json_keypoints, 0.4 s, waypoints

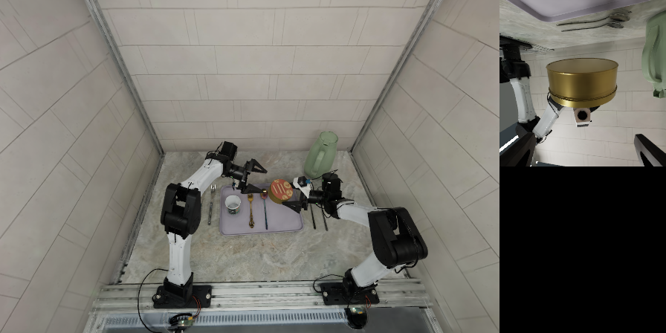R 349 -104 144, 31 91 -28, -95 32 -2, 89. L 375 7 206, -18 -93 -31, 97 -22 9, 91. Camera -124 73 891, 65 -2 -76, -2 -100 1
{"right": {"points": [311.9, -213.2, 177.3, 400.9, -121.7, 144.5, 297.4, -86.9, 142.6]}, "left": {"points": [396.9, 118.6, 243.6, 429.4, -5.5, 211.3, 321.0, 18.7, 201.6]}}

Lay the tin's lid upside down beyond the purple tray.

{"right": {"points": [315.1, -210.6, 186.5, 402.0, -116.8, 158.1, 302.2, -84.4, 153.9]}, "left": {"points": [401.4, 120.4, 235.1, 431.6, -4.6, 203.2, 322.0, 20.1, 200.4]}}
